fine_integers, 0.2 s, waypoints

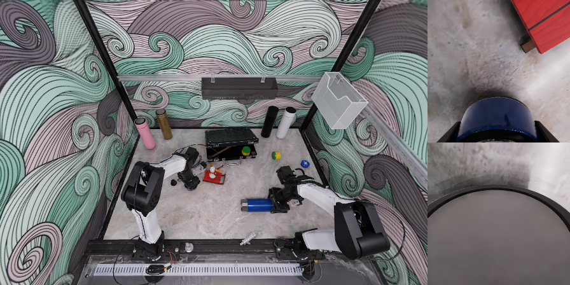R 185 -222 34, 0 28 -96, -100 0 0, 65. L 305 182 28, 6 -5 -100, -73 -68 -1, 64. Camera -131 56 876, 65 0 -76, 0 -100 -1
18501,-22202,3405,-20739,20699,2913,6492,30543,18244,2766,28650,-12404,1156,6390

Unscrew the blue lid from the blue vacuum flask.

18490,-22263,3442,-20743,20780,2886,4960,29329,19091,1826,28884,-12343,-116,4854
